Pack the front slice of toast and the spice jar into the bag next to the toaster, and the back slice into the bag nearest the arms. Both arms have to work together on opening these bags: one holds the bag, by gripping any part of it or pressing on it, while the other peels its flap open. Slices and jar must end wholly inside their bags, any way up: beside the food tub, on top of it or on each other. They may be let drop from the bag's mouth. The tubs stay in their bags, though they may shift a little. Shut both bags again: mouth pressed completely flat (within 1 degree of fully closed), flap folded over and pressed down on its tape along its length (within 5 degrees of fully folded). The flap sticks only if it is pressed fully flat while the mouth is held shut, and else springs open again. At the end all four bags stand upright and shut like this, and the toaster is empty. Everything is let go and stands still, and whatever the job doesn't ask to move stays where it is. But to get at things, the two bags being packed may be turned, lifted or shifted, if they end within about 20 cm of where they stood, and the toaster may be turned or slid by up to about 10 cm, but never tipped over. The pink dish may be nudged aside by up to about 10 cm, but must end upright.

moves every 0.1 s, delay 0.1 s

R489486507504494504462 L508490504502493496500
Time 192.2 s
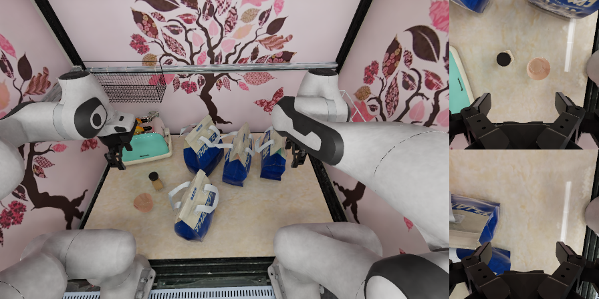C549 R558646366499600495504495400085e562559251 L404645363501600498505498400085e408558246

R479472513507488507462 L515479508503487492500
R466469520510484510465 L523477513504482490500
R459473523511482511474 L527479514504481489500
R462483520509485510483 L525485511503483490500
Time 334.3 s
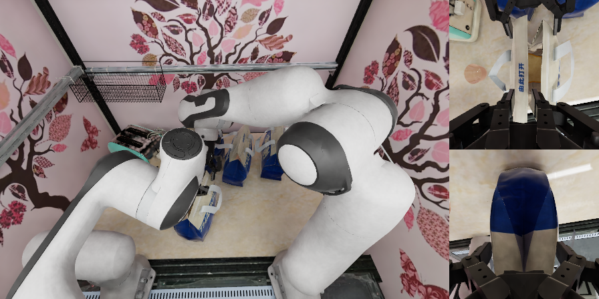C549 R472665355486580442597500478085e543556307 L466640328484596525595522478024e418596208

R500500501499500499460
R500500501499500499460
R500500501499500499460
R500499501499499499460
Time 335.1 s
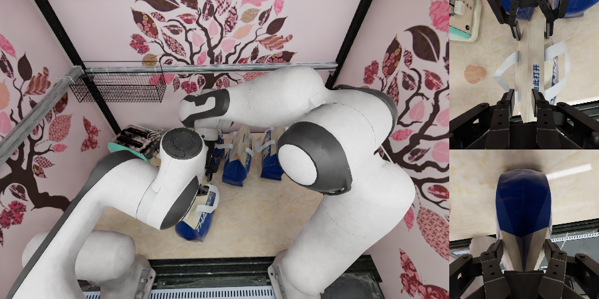C549 R473665355486580442597500478054e543556308 L466641328484596524595522477024e419596208

R500499501499499499460 L502528506
L501531509
L500530509
L499528509
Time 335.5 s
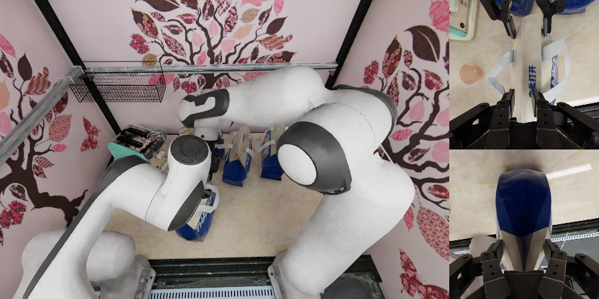C549 R472665355487580441597500478054e543556308 L467648329483596523595522477024e420595209

L496525508
L493523507e500504498
L493517506e499505497
L493513505
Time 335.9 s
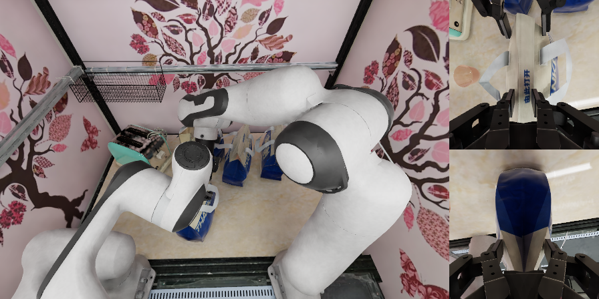C549 R472665355487579441598500478054e542556308 L467653330483596523595522477024e421595209

L493513505
L493512504
L495500501
L497490498
L498482496
L498481496
L497478495
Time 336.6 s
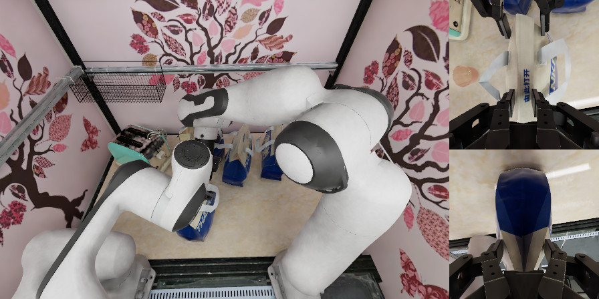C549 R472665355488580441598499479054e542556309 L468651330485596523595520477024e421595209

L496478495
L495478495
L495480496
L494482496
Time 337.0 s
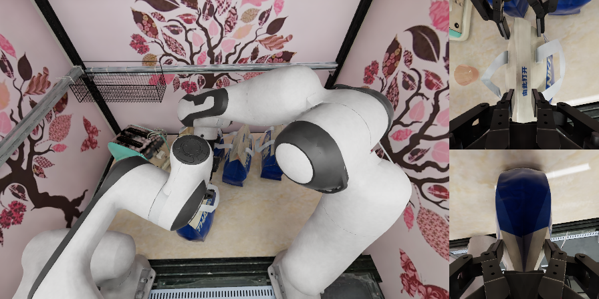C549 R472665355488580441598499479054e542556309 L469646328485596523595520477024e421595209

L494484497
L494484497
L494484497502498501500
L493486497502498501500
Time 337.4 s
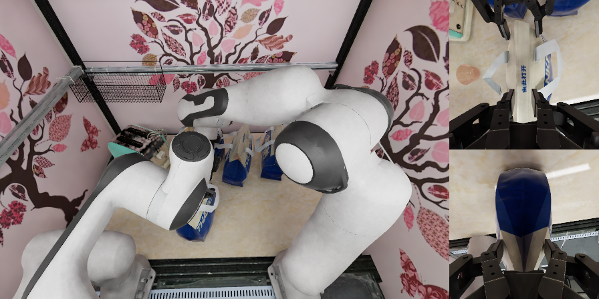C549 R472665355488580441598499479054e542556309 L470643328485596523595520476024e420595209

L493489498502498501500
L492491498502498501500
L492493499502498501500
L492494499502498502500
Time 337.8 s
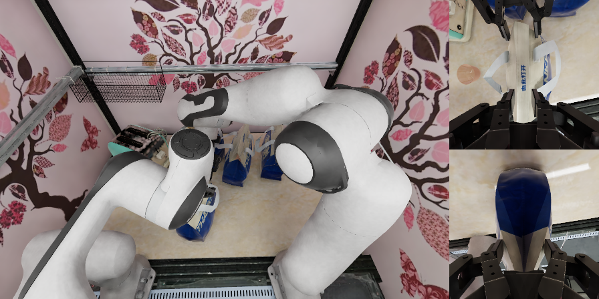C549 R472665355488580441598499478054e542556308 L470642327486596523595520476024e421595209

L492494499502498502500
L492494499502498502500
L492494499502498501500
L492495499502498501500
L493495499
L494496499
L494496499
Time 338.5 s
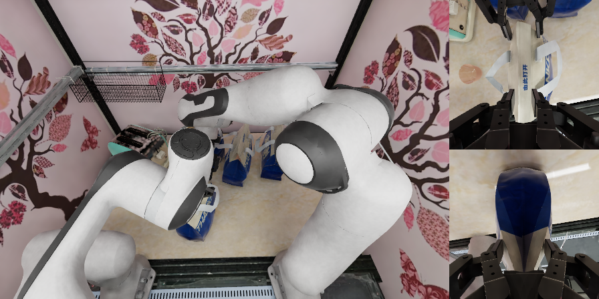C549 R473665355488580441598499478054e543556308 L470641327485596524595521477024e421596209

L494497499
L494497499
L494497499
L494497499
L494497499
L495497499
L497499499
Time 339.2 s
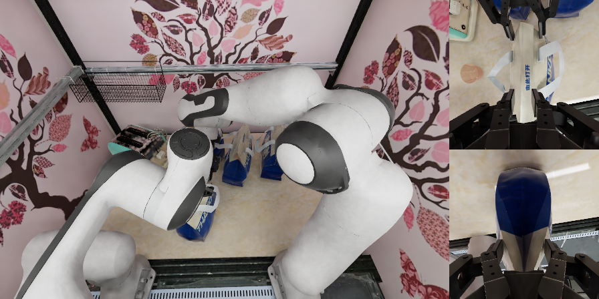C549 R473665355488580441598499478054e543556308 L469640327484596524595521478024e420596209

hold
hold
L499502499
L499502499
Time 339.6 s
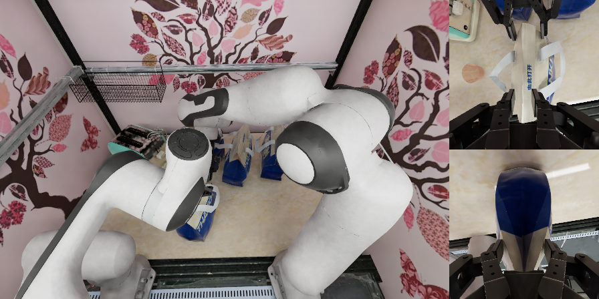C549 R473665355488580441598499478054e543556308 L468640327484596525595521479024e420597208

L499502499
L499502499
L500502499
R499501501501500501518 L500502499500501500540
R499501501501500501518 L500502499500501500540
R499501500500500500518 L500501499500501500540
R499500499500500500512 L500501499500501500540
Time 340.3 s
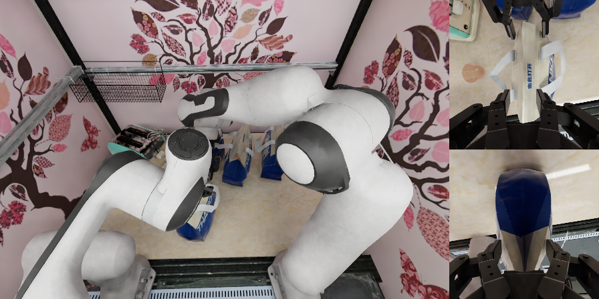C549 R473665355487580441598499478064e543556308 L468640327484596525595521479041e420597208

L500501499500501500540
L500501499500501500531
L500501499500501500522
L500501499500501500513
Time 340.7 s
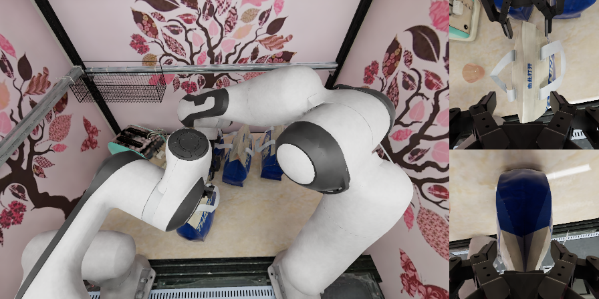C549 R472665355487580441598500478072e543556308 L468640327484596525595522478081e420597208

L500501500
hold
hold
hold
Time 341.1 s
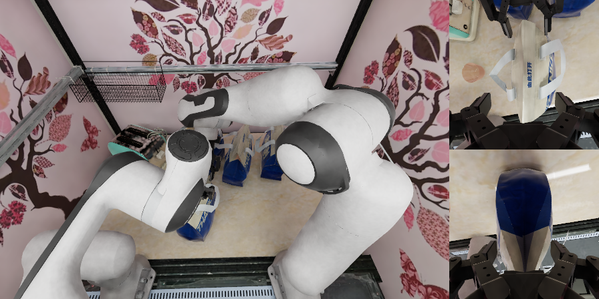C549 R472665355487580441598499478072e543556308 L468640327484596524595522478085e420597208

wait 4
R502487508503502499500
R504474516506503498500
R506463523509504497500
R506467521508503497500
R506463518508503496500 L498496514501501496500
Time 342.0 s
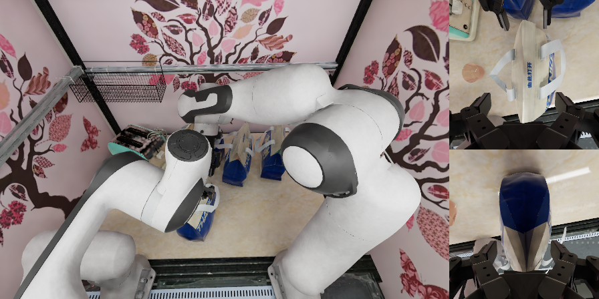C549 R473658359486584447597500474072e546554305 L468640327484596525595522478085e420597208

R506460514508503495500 L496491526502503493500
R506456513509504494500 L493488535503504490500
R505465509507502494500 L494492529501504492500
R503468512507502494500 L495496533500504492500
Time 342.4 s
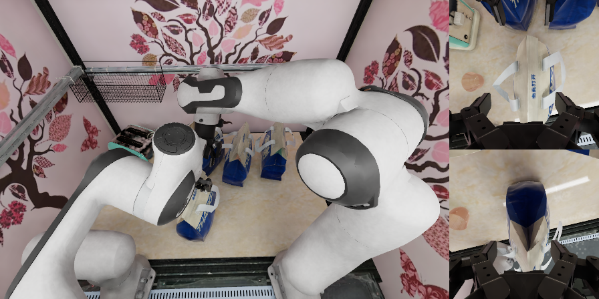C549 R473647364485589456595500469072e550553300 L466637334492595530596516477085e420595209

R502473517507502494500 L496500538500505491500
R501474523508503493500 L496501545501506489500
R501480519506502494500 L498502536500505491500
R499486527506503494500 L498503538499505490500
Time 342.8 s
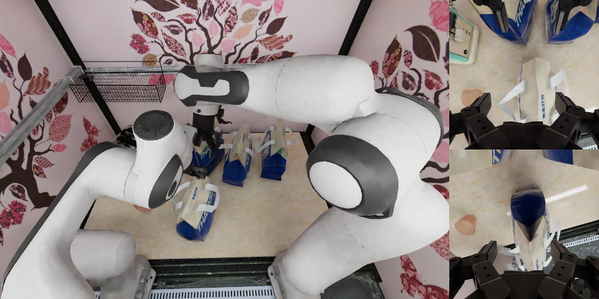C549 R473639368486593465594500465072e551552297 L463636345500594533596509473085e422590212

R497491534507503493500 L499503540500505489500
R495494543508504493500 L498502546500505488500
R494497539507503494500 L498502538500504490500
R492501545507503494500 L498503540500505490500
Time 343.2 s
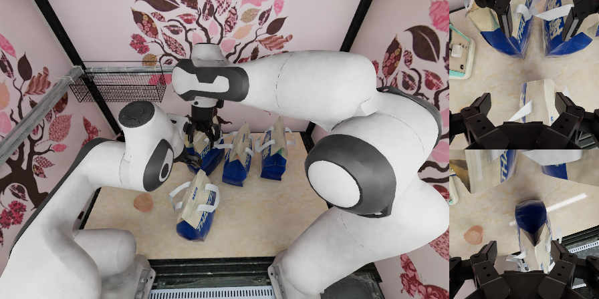C549 R473636374488595471592500461072e551552298 L461636355508593535595503470085e424584217

R492504550508503494500 L498502542500506489500
R491504557509504493500 L498501547501506488500
R492504549507503494500 L498502539500505490500
R492504550507504494500 L499502542500505489500
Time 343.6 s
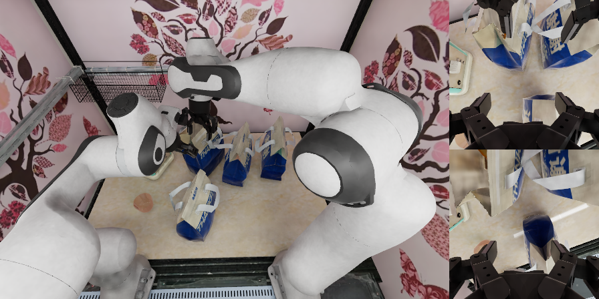C549 R471635387492598481590500457072e547554303 L457636368519591537594495466085e425574227

R492504553507504494500 L500499545501506488500
R492503558509505494500 L500497551502506487500e499461557
R493503550507504495500 L500497544501505489500e500468550
R493504551507504495500 L500498546501505489500
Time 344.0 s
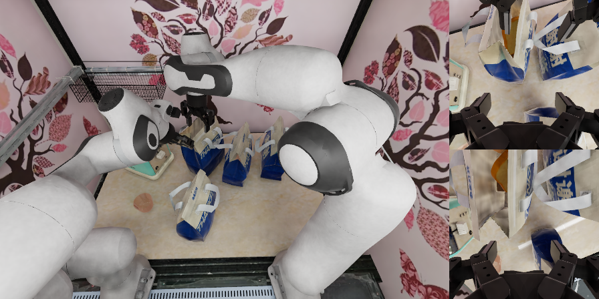C549 R468635398494599490588500453072e543556309 L455637378529587539591487461085e424565238

R493504554508504494500 L500498549501505489500
R493504556509504494500 L500497550502506488500
R493504550507504494500 L500498546501505489500
R495505537504503496500 L501501542501505490500
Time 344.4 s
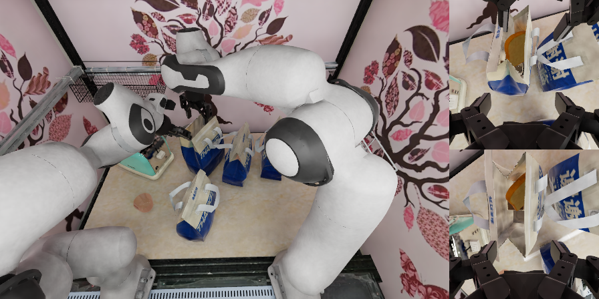C549 R467635410497600498586501450072e539559314 L453637389538584539588480457085e422558250

R497505526502502497500 L502503537502504491500
R499504518501501497500 L503503532502504492500
R501503514 L503502528502503492500
R502503512 L504501524502503493500
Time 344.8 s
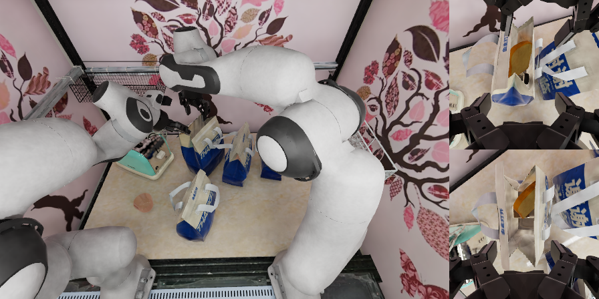C549 R465635413498600499586501449072e537561316 L451639396544581538585475455085e419554260

R502503511 L504499522502502494500
R502504511 L505499520502502494500
R502504511 L505498519502502495500
R502504511 L505498519502502495500
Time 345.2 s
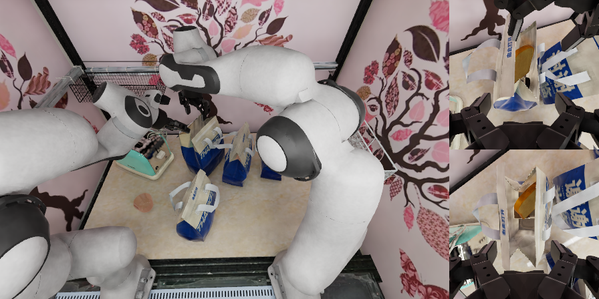C549 R465635414498600500586501448072e537561317 L451641400547579539584472453085e418553265

R502504510 L505498517502502495500
R502504510 L505497515502502495500
R502504509 L506497512502501496500
R502503507 L506496510501501497500
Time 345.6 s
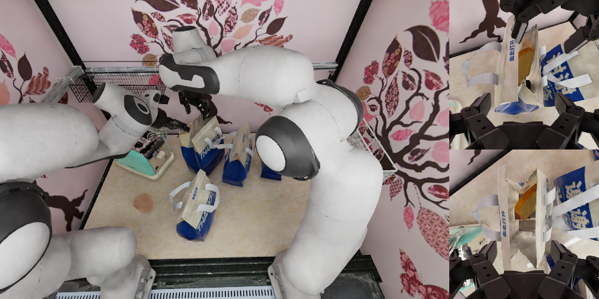C549 R465636415499600500586501448072e536561317 L450641402549578538583471452085e417552268

R502503507 L507495509501501497500
R503502506 L506494509501501497500
R503502506 L506494509501501497500
R503502506 L506495509501501497500
R503502506 L506495508501501497500
R503502506 L506495508501501497500
R503503505 L506495508501501497500
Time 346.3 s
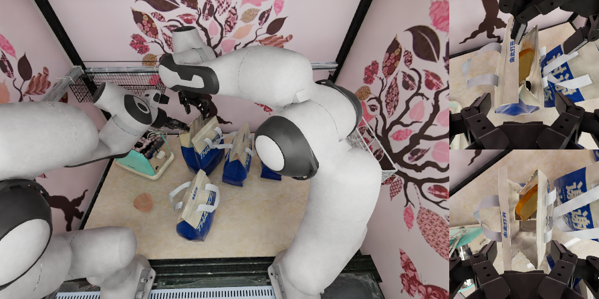C549 R465636415499600500586501449072e536561318 L451641402549578538583471452085e417552269

R502503504 L506495508501501497500
R501502502 L506495508501501497500
L505496507
L504498505
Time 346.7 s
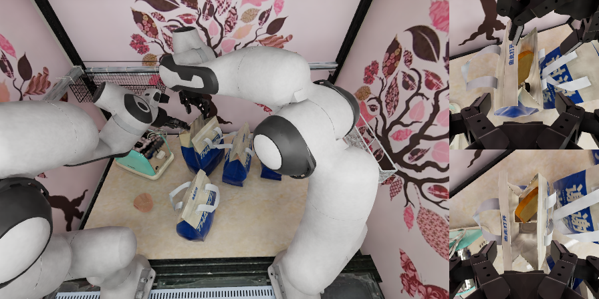C549 R465636416500600500586500448072e535562318 L451640403551577539582470452085e417552270

L502499503
hold
hold
L501499498
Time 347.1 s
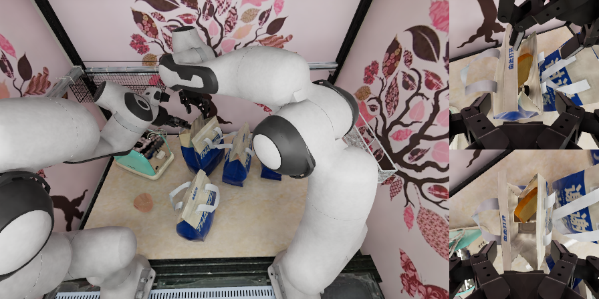C549 R466636416500600500586500448072e535562319 L452640404552576539582469451085e416552271

L501499498
L500499498
L500499498
L500499498
L500499498
L500499498
L500499498
R501501501501492500484 L496493495
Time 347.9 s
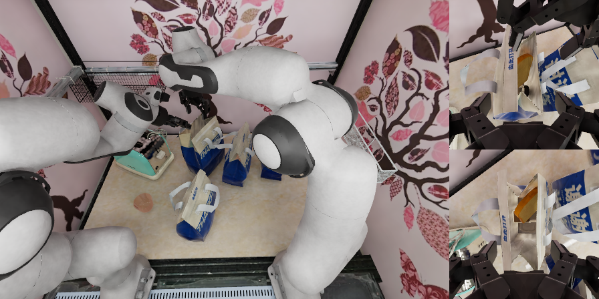C549 R466636416501600500586499448072e535562319 L452640404552576539582469451085e416552271

R502502502501483500484 L492488492
R503503503502476500487 L488482489
R503503504502472500500 L485479487
R503504504503471501500 L487484488
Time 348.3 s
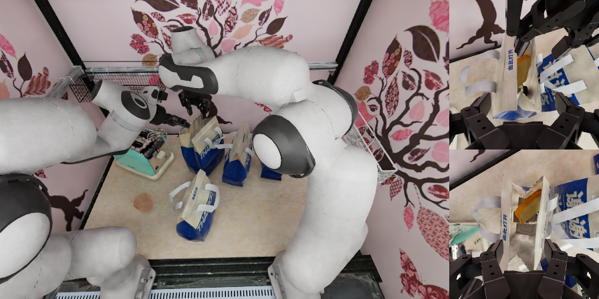C549 R466636416502600500592499460055e535562319 L451638404553575539581468451085e416552269

R503505504503470501500 L490491489
R502506504503470501500 L492498491499499503500
R503507503503469501500 L493503491498499503500
R503507503504469501500 L493505492498499503500
